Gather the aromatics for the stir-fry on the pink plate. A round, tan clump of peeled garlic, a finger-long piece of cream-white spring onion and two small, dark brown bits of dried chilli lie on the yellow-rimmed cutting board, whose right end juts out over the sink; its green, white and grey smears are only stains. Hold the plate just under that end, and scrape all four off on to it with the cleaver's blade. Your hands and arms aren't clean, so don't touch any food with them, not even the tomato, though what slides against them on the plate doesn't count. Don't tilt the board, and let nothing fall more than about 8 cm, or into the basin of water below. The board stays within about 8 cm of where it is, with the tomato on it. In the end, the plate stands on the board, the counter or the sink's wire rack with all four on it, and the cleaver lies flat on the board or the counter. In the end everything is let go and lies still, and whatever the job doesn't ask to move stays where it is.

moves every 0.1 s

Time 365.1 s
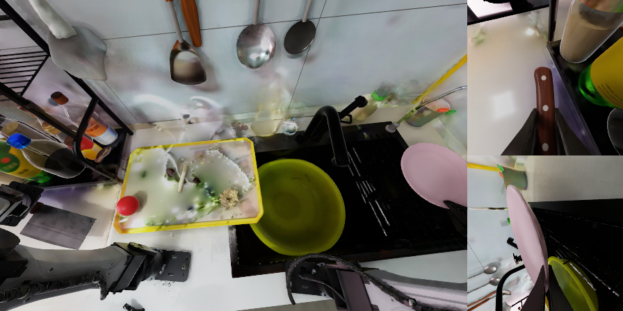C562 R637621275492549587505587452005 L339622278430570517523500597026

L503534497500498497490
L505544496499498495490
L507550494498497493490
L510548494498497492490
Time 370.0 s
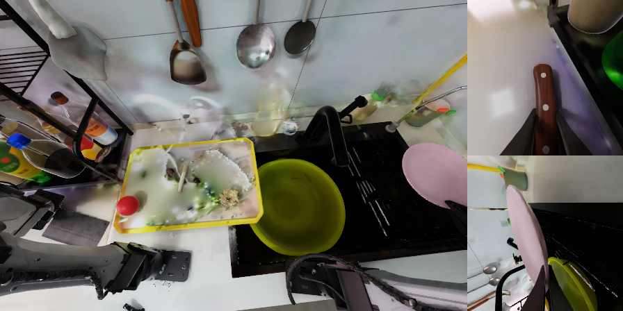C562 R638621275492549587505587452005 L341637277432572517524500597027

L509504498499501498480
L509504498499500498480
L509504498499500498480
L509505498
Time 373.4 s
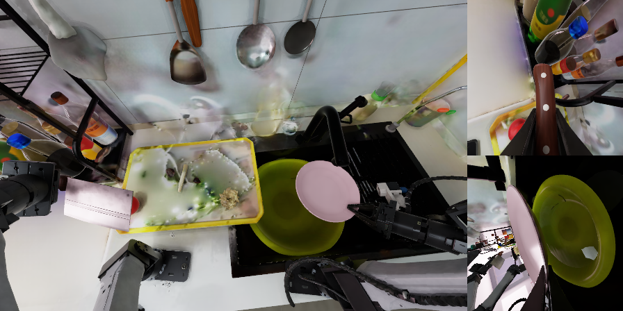C562 R579634274428553545543585469005 L394588285453573550515451586027

R461523481492480505496 L542473503514510499490
R464520480491482506496 L536476503513509500490
R464518479491482505496 L537479504512509499490
R464517478492481504496 L539479505513510498490
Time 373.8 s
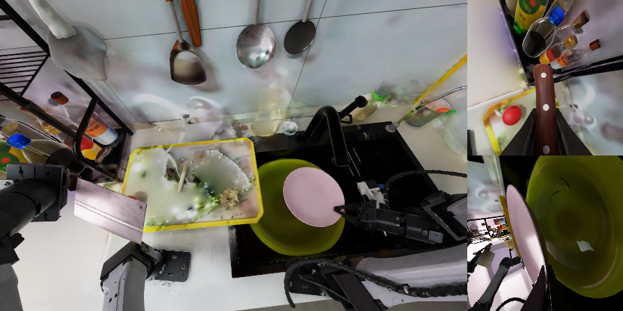C562 R572641274423554533547584475005 L406583284459567562524442578027

R460518477491478505496 L544479506514512497490
R465513477491482505496 L532481504512508498490
R463507478491487504496 L531491507511509497490
R460502479491492504496 L533500510510510496490
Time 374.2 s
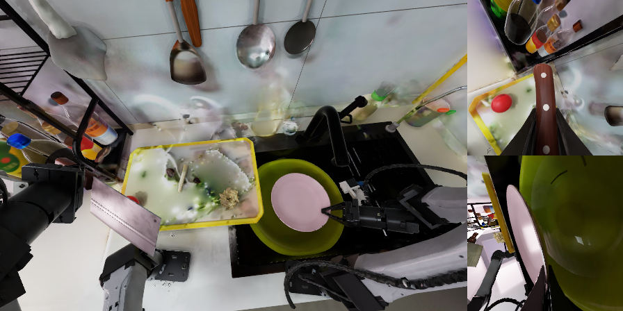C562 R564647273419554522551584481005 L418580285470563572532436570027

R459499479491494504496 L533504511510510496490
R458495483492497503496 L534505514511510496490
R459492488494500502496 L531501517513509496490
R460491489495502502496 L530497520515508495490
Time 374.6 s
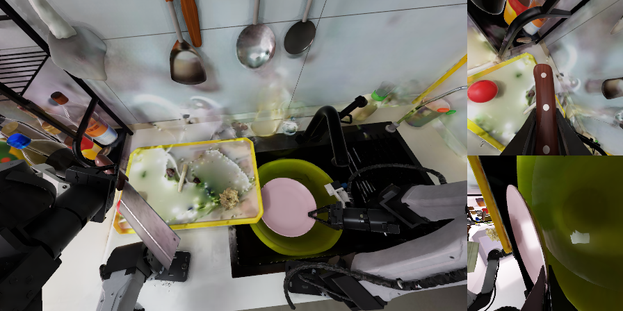C562 R554647271419556517553583482005 L432586287488562578541432560027

R461493490495502503496 L530495520515508494490
R464495490495503503496 L531495521516508493490
R466496491495503502496 L532494521516508493490
R472496491494504502496 L533494521516509492490
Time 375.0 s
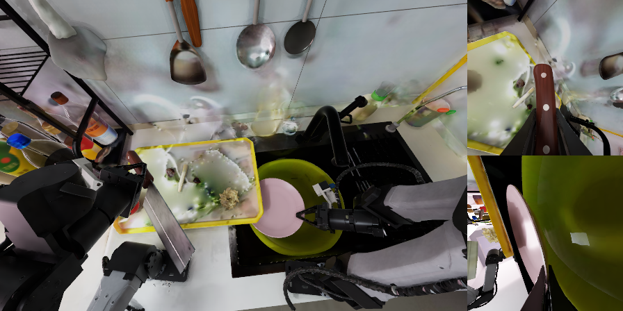C562 R544647271419556517554583483005 L444591291504558581547427550027

R479496492494504502496 L535492522517509491490
R484497492494504503496 L534490521517509491490
R488497491494503503496 L537490521517511490490
R489497489495502503496 L539489521516511490490
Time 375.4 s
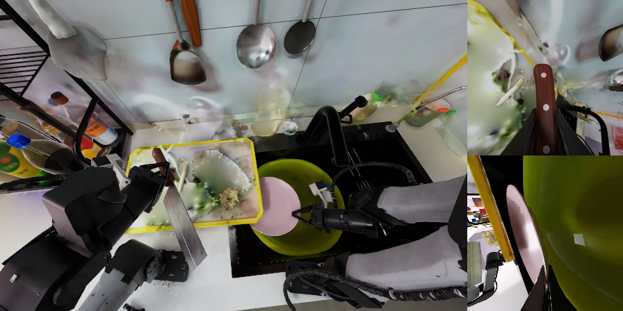C562 R542647271420557519554582482005 L454596293517554582549423540027

R490496489495501503496 L541490522516512489490
R491496490496501503496 L545492521515515489490
R492496492496501503496 L545492521515515489490
R493496493497501503496 L545490519516516489490
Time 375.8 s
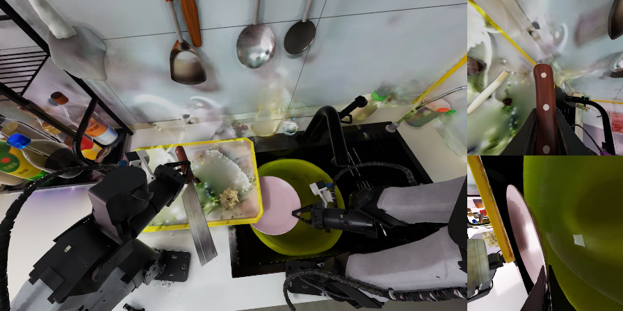C562 R542647272420557520554582482005 L465602297530551581551420531027

R494496494497501503496 L548488519517518489490
R495495495498501502496 L545485518517518489490
R495496496 L542481517517517489490
R495496495 L536476514518515489490
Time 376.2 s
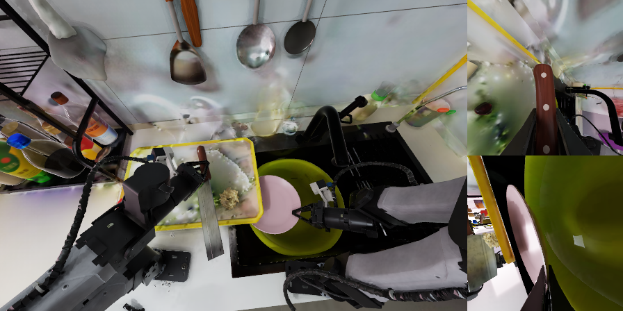C562 R543647273421557521554582483005 L477610301545549575554418521027

R496496496498501502496 L532475512517513489490
R496496496 L528474510516512490490
R496496496498501502496 L525475509515510490490
R495496495 L522477507513509491490
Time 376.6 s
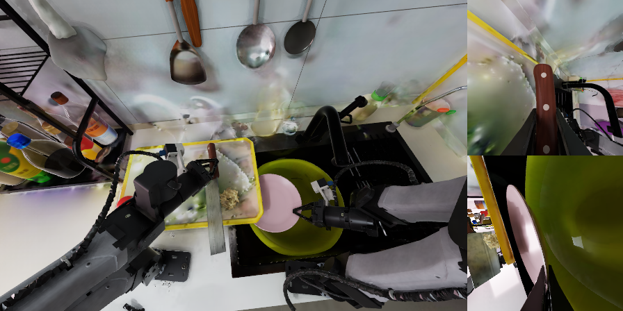C562 R543647274421557522555582484005 L483611303553544572552416512027

R495496494498500502496 L520478505512508492490
R494496494498500502496 L518478505512507492490
R494496494498500502496 L515478504511506493490
R496495496499500502496 L512481503510505494490
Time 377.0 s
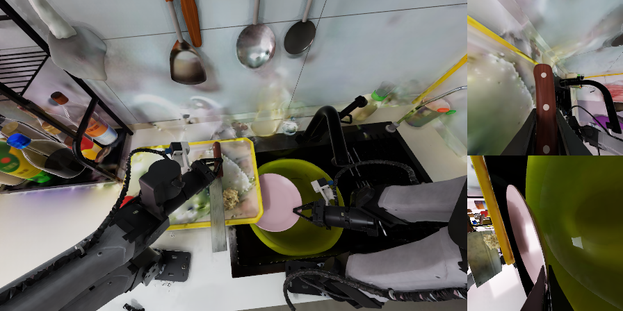C562 R543647274421557523555582484005 L486612304557541571551415508027

R498495499500501502496 L511483502509505494490
R497495498 L509484502508504494490
R495495496 L508484501508503495490
R494496493 L507481502508502494490
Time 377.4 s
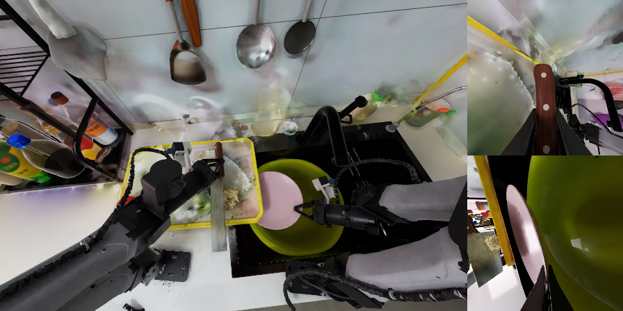C562 R544646276421557524555582485005 L487612304559541570551414507027

R494496493498500502496 L507480502508502494490
R494496492498500502496 L506481502508502494490
R494496492498500502496 L506482502507502495490
R494496493498500502496 L506482501507502495490
R494496492498500502496 L506482502507502495490
R494496492498500502496 L506482502507502495490
R494496493498500502496 L506482501507502495490
R494496492498500502496 L506482501507502495490
R494496493498500502496 L506482502507502495490
R494496492498500502496 L506482502507502495490
R494496492498500502496 L506482502507502495490
R494496492498500502496 L506482501507502495490
R494496492498500502496 L506482501507502495490
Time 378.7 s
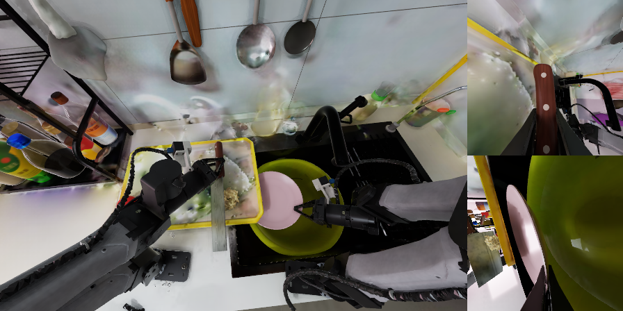C562 R544646276421557524555582485005 L487612304559540570551414506027

R494496493498500502496 L506483501507502495490
R494497492497500502496 L505483501507502495490
R494498492497500503496 L505483501507502495490
R494498492497500503496 L505484501506502495490
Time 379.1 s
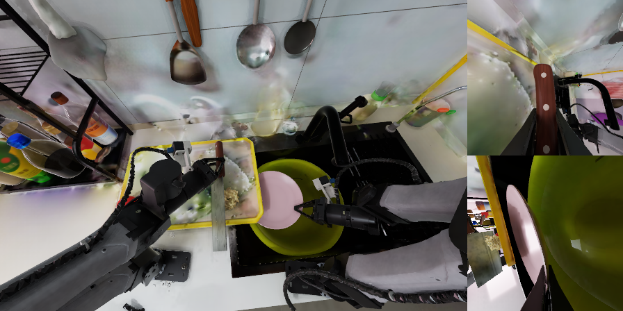C562 R544646276422557525556582486005 L487611304559539570550414505027

R494498492497500503496 L505485501506501496490
R493498492496500503496 L504485502506501496490
R493498492496500503496 L504485502506501496490
R493498492496500503496 L503485502506501496490
R494498492496500503496 L504485502506501496490
R494498492496500503496 L503485502506501496490
R494498493497500503496 L503485502506501496490
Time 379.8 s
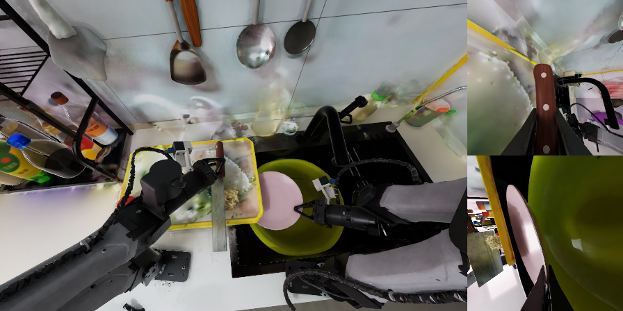C562 R544646275421557524555582486005 L487611304560539570550414505027

R495499494497500502496 L504485502506501496490
R495499494497500502496 L504485502506501496490
R496499494497500502496 L504485502506501496490
R496499494497500502496 L503485502506501496490
R493499493497500502496 L503490503506501495490
R490499491496500503496 L503495504507501495490
R488499490496500503496 L509500507507500494490
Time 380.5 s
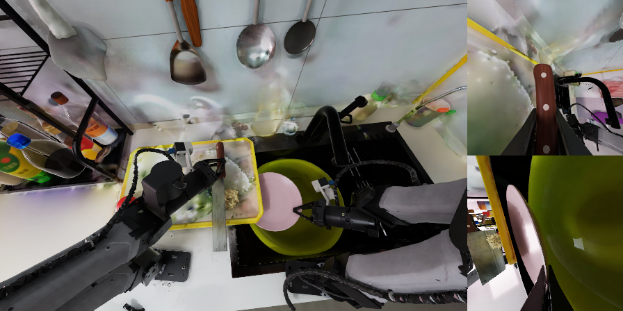C562 R543645274421556524554583484005 L488614304560539570550414505027

R489499491496501503496 L513501510508499493490
R492499494497501502496 L526486515511498491490
R495500497497501501496 L536470517513497488490
R497500499 L531470515510496490490
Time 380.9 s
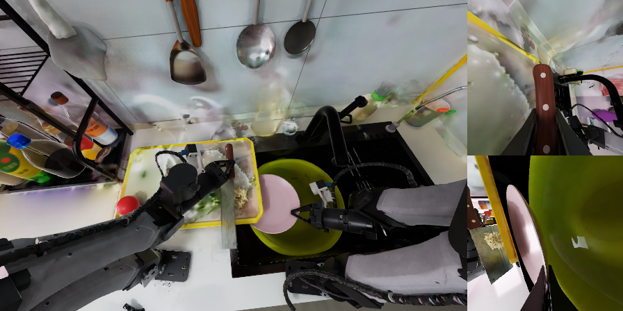C562 R541645273420555523552583482005 L496617305563536569549413501027

R497500499 L533471515508495490490
R498500498 L535471515507494490490
R498500498 L530472514507495491490
R498500498 L533472513506495490490
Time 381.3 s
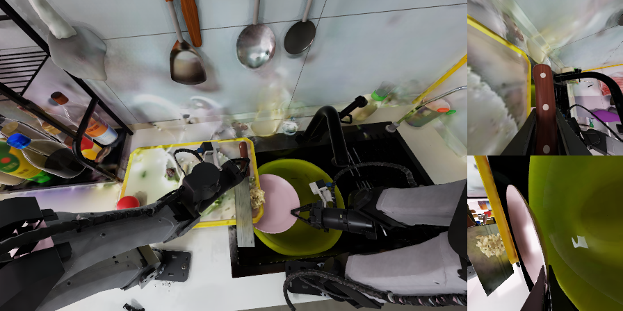C562 R541645273420555523552583482005 L506616306563535569548412500027

R498500498 L535473513506494490490
R498500498 L529476513505494491490
R498501498 L531476510505495491490
R498501498 L530476511505495491490
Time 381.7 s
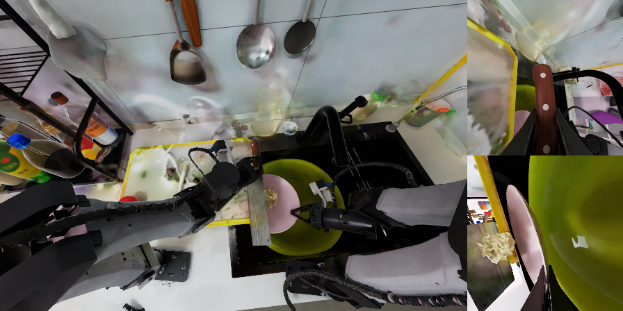C562 R541645273420555523552583482005 L516615307563534570547412500027

R498501498 L533478512504495491490
L535479509504496492490
R498500499 L530478508502496493490
L526478508501496494490
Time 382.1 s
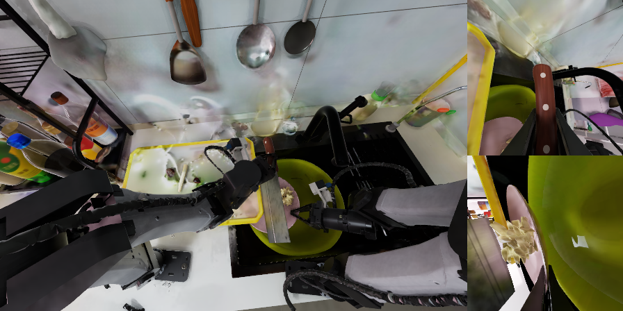C562 R541645272420555523552583481005 L526613308563532571546411499027

L510469511500496494490
L496462514500496494490
L477469513500496496490
R499500500 L465472513501497496490
